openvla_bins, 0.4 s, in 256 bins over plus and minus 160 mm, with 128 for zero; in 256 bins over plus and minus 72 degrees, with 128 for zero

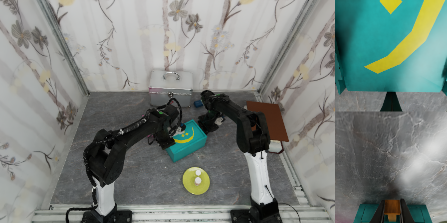R 195 115 1007, -18 69 70, 48 69 -55, 23. L -12 160 881, 13 57 81, 51 67 -55, 0. Camera 881, 0 -63 -78

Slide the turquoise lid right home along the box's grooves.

128 128 128 128 128 128 0 116 123 113 128 127 128 0
